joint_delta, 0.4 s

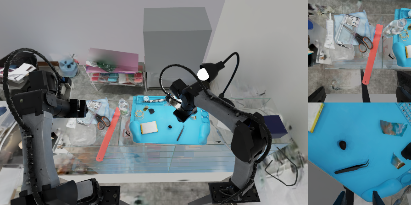R joints 33 111 94 -68 1 -10, 326 -101 120, 9 4 -100, 67 -74 3, 35. L joints 13 78 97 -84 7 12, 278 353 301, 44 -1 -90, -1 -100 1, 93. Camera -80 43 888, 55 -1 -84, -3 -100 -1

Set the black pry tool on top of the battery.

R532592557497496453499
